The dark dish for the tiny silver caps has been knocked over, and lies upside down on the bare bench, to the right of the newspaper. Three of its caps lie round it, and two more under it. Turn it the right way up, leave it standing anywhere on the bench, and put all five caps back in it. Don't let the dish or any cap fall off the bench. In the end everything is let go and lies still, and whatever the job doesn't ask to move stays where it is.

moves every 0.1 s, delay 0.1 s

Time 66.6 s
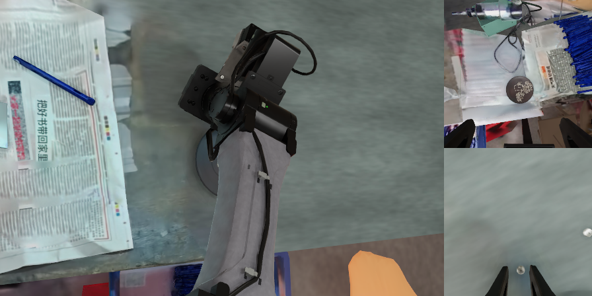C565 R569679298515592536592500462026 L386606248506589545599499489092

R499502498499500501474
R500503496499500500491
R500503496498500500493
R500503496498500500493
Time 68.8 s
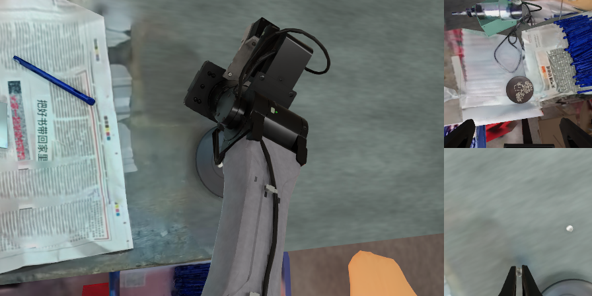C565 R568670298517590540592500462008 L386606248506589545599499489092

R500503501
R500504501
R500504501
R501504501
R500504501
R500503501
R500503501
R500503501
R500503501
R501498496500501500493
R502494491500502500493
R507489478499505501493
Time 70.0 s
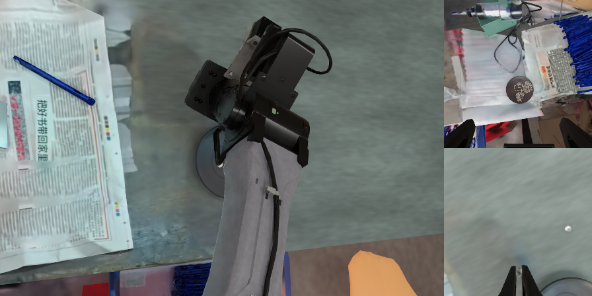C565 R568671297516591539592500462008 L386606248506589545599499489092

R513478468500508501493
R516470473502508499493
R518474472502510499493
R517486469499510500493
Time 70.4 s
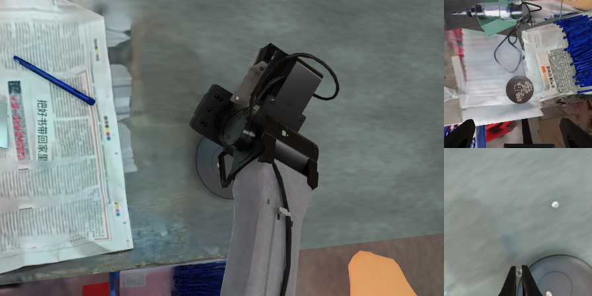C565 R571669288517592536590500456008 L386606248506589545599499489092

R514497469497510502493
R514506472495510502493
R513511474495510503493
R508511479495508502493
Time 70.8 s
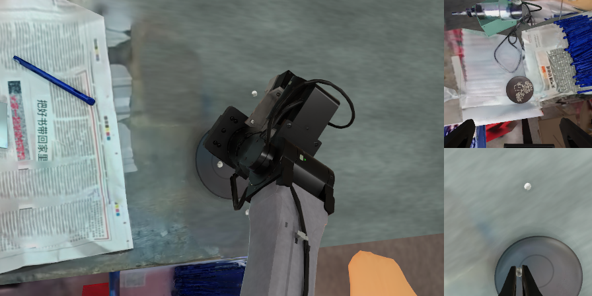C565 R576672279518594530585501448008 L386606248506589545599499489092

R505511484495507502493
R503505490497505501493
R501503493498504501493
R501503494497503501519
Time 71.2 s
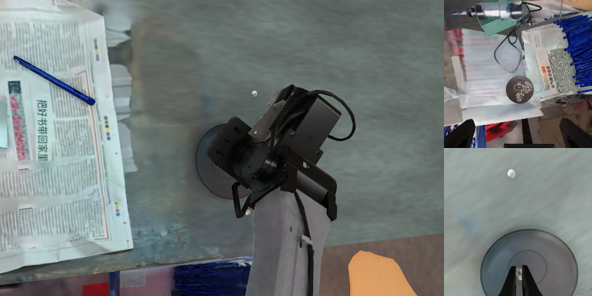C565 R577674276517595527583501444008 L386606248506589545599499489092

R501501494498502501519
R501495494499503500515
R501489494500503499500
R503477491502505497500
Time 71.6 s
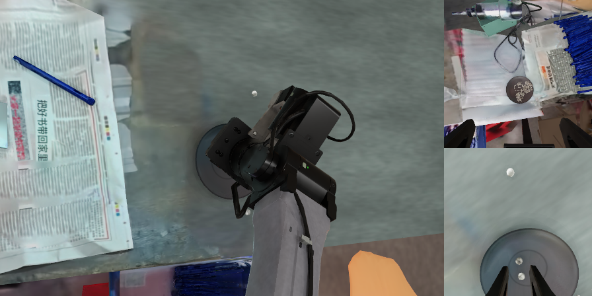C565 R577674276517595527583501444026 L386606248506589545599499489092

R506465488504507496500
R515461479504509495500
R524464471504511496500
R523476471502510497500
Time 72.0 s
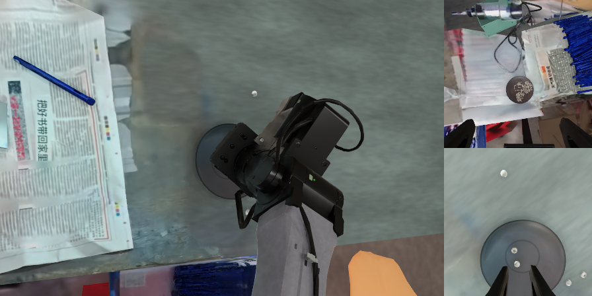C565 R578668272520594529580501440026 L386606248506589545599499489092

R523489467499510499500
R521495466498509500500
R523496464498509501500
R522500467498508502500
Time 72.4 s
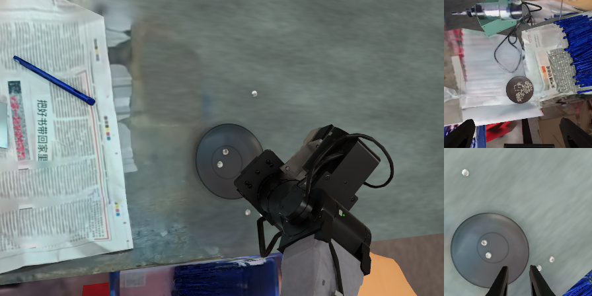C565 R587667261523594524573500431026 L386606248506589545599499489092

R518502474498506502500
R510506480498504503500
R504507486498502503500
R500511491497501503500
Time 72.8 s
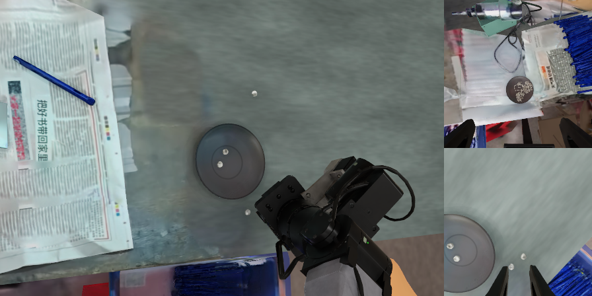C565 R593668254524595522567500426026 L386606248506589545599499489092

R498513495497500504500
R498515496497499504500
R498518496496499505500
R498520496496499505500
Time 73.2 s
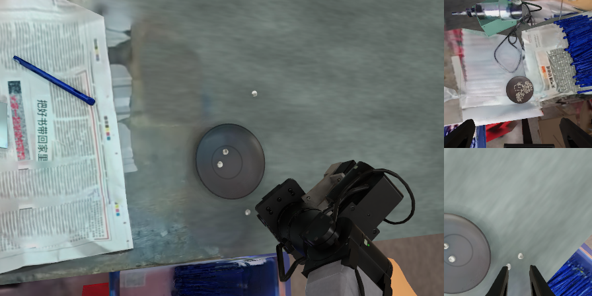C565 R593670253523595520567500425026 L386606248506589545599499489092

R498519497496499505500
R499517498497499504500
R499513498497499504500
R500510499498499503500
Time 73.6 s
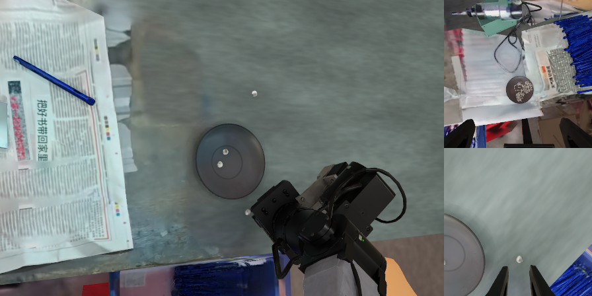C565 R593673253521596518566500425026 L386606248506589545599499489092

R500508499498499503500
R500506500
R500506500
R500505500
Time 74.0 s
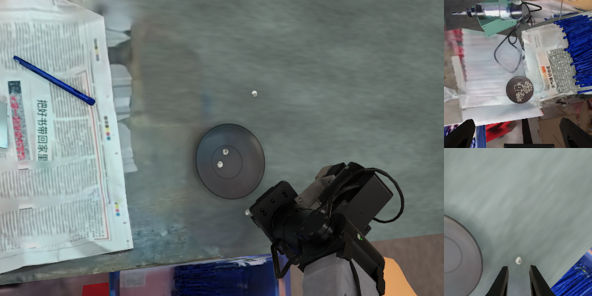C565 R593675252520596517566499425026 L386606248506589545599499489092

R499504499
R498502498
R497501499
R497501500
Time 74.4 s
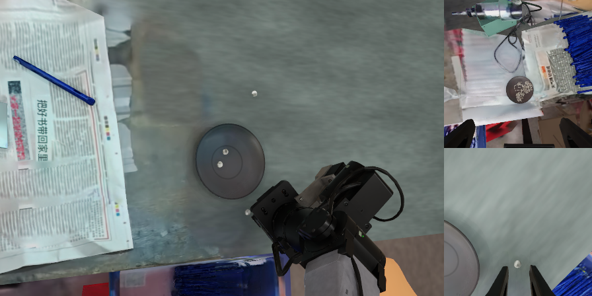C565 R594675252519597516567499425026 L386606248506589545599499489092

R498501500
hold
hold
hold
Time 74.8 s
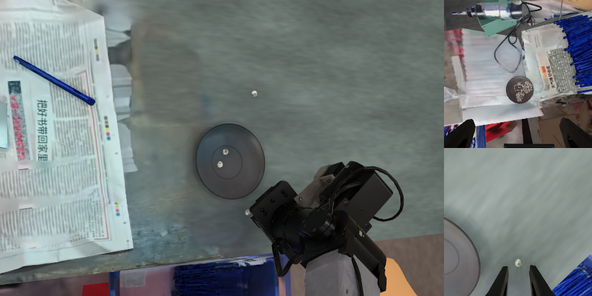C565 R593676252518597516567500426026 L386606248506589545599499489092

hold
R500503501
R500506501
R500509500499500501500
R500508501
R501508501
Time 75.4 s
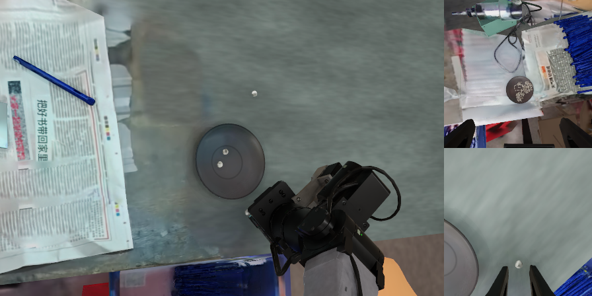C565 R593678252517597515567500426026 L386606248506589545599499489092

R501506502499500500500
R502505502
R502504502
R500504500
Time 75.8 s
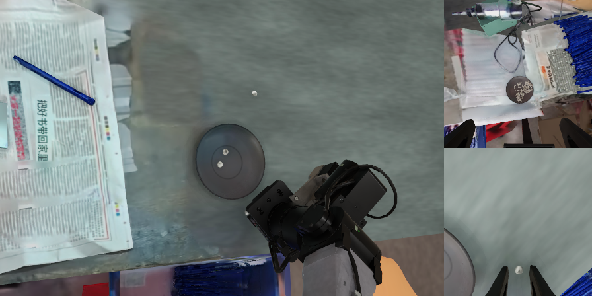C565 R593679252517598515567500426026 L386606248506589545599499489092

R500504500
R500504500
R500504500
R500504500
R500504500
R500504500
R500504500
R500504500
R500504500
R500504500
R501504500
R500503500500501501475
R500502500500501501475
R499503499499500501491
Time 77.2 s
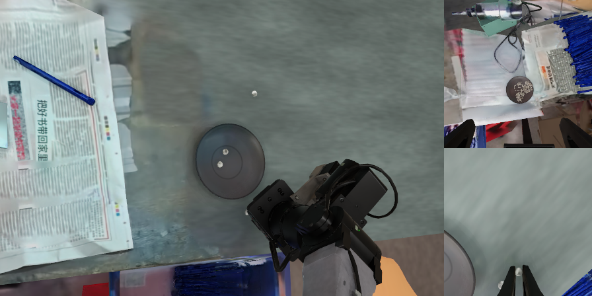C565 R593679253517597515567500426009 L386606248506589545599499489092

R498503499499500501493
R498503499499500501493
R498502498499500501493
R499502498
R499501498
R499493499501500500493
R499485500502500498493
R498474500504500497493
R499462500506500495493
R499463499506500495493
R499463500506500495493
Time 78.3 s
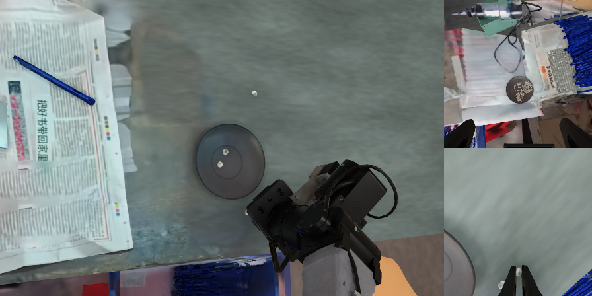C565 R593679252517597515567500426008 L386606248506589545599499489092

R501464502506500495493
R501465503506500495493
R502466503506500495493
R502466503506500495493
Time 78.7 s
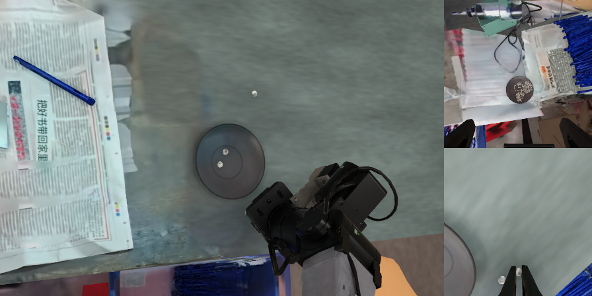C565 R593678252517597515567500426008 L386606248506589545599499489092

R503468503505500495493
R502474503504500496493
R500485501
R500494499
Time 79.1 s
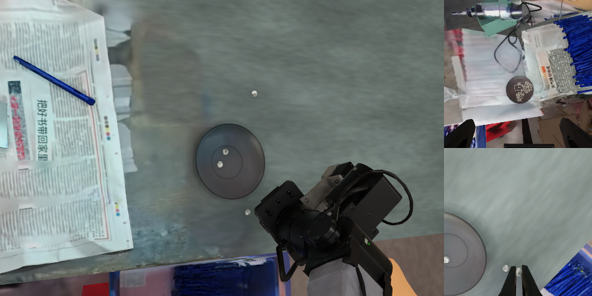C565 R594670253522596520567500426008 L386606248506589545599499489092

R499500499
R499502498
R499502499
R499501498
R498502499
R499501499
R499501499
R499501498
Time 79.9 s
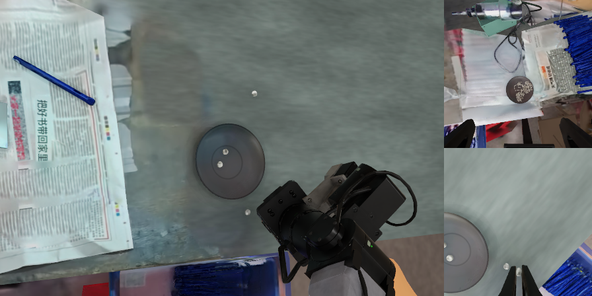C565 R594669253522595520567500426008 L386606248506589545599499489092

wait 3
R497501504500498500493
R494501508500496500493
R486501519501490500493
R478501530501485499493
R471505539500480499493
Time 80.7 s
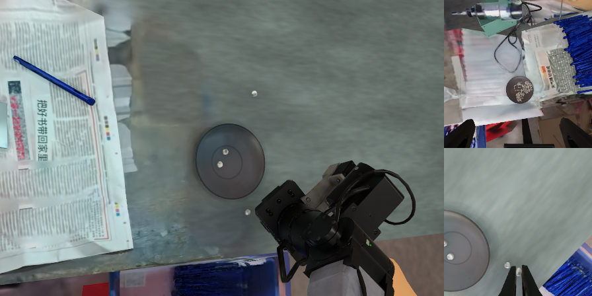C565 R591669254521596521570500429008 L386606248506589545599499489092

R470508544500477499493
R477515541500479500493
R482525535499482502493
R487527525498486503493
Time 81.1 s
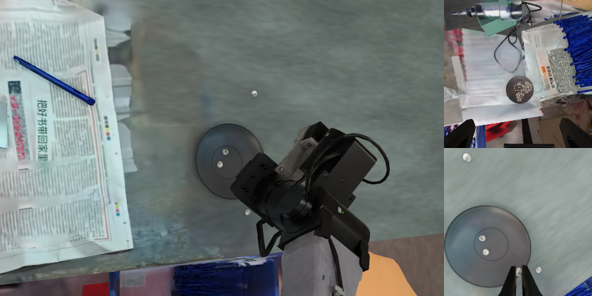C565 R583671265518595524582499443008 L386606248506589545599499489092

R490524521498489502493
R493514517500492501493
R495509514501494501493
R497507512501495501519
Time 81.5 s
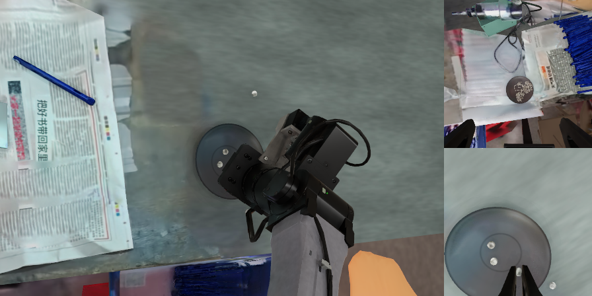C565 R581675267515596523585499448008 L386606248506589545599499489092

R498506512501496501519
R498500512502495500515
R497496511503495500500
R497483509505493499500
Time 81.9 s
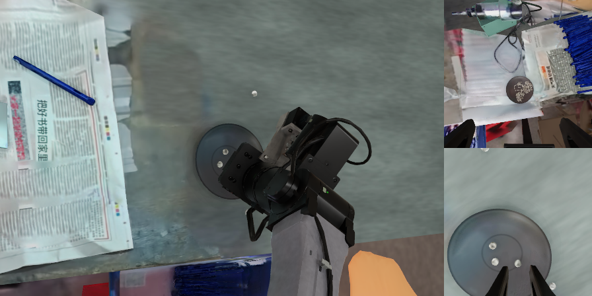C565 R581674267515596524586499449026 L386606248506589545599499489092

R498469508508491497500
R501463498509487497500
R506460488510483496500
R511474476508480498500
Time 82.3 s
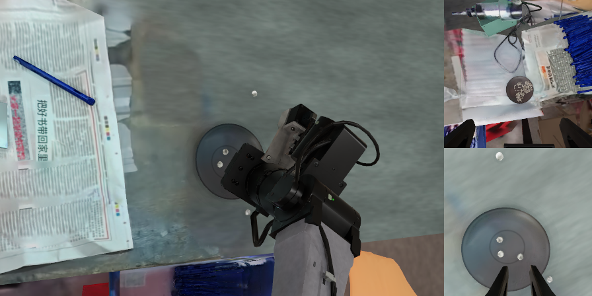C565 R580666266515594530590500457026 L386606248506589545599499489092

R516491469505478499500
R513500476503480499500
R507510485501481500500
R504512493500483500500
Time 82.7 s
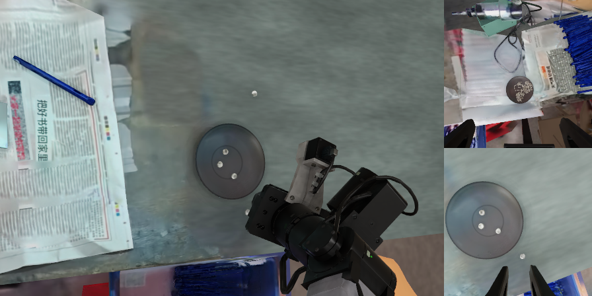C565 R587666254510594532595500469026 L386606248506589545599499489092

R502514496499485500500
R500515496499488501500
R500520497497492502500
R498524499496494503500
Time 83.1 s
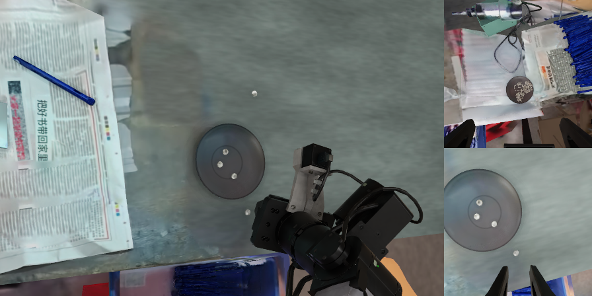C565 R588666253509594532598497479026 L386606248506589545599499489092

R497525501496496503500
R498526501496497503500
R499524501496497503500
R500523501495498502500
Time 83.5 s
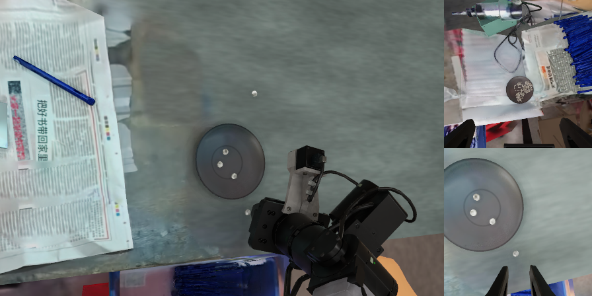C565 R587669252507595530598499481026 L386606248506589545599499489092

R501524502495498502500
R501520502496498501500
R502515503497498500500
R502510504498498499500
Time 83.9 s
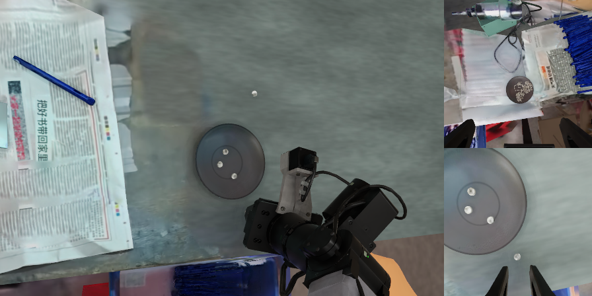C565 R587673252505596527598500481026 L386606248506589545599499489092

R502510504498498499500
R502510504498498499500
R502510504498498500500
R502508505
R502504505
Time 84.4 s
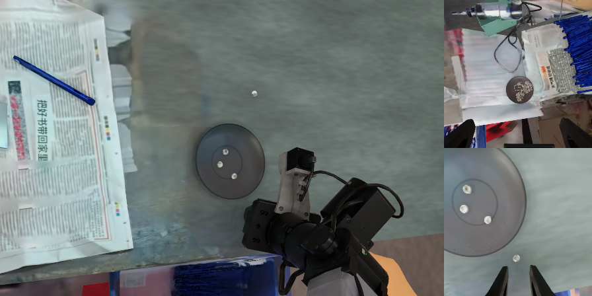C565 R587676252505597526598500481026 L386606248506589545599499489092

R501500504
R500498502
hold
hold
